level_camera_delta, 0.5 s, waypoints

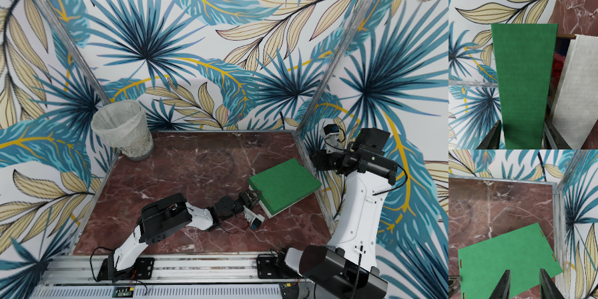R 349 487 361, -7 71 71, 100 0 9, 31. L 164 706 296, 89 5 44, -1 100 -10, 43. Camera 798, 1 78 62, 100 -1 0

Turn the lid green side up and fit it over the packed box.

R500500500500500500499 L500503497503500502489
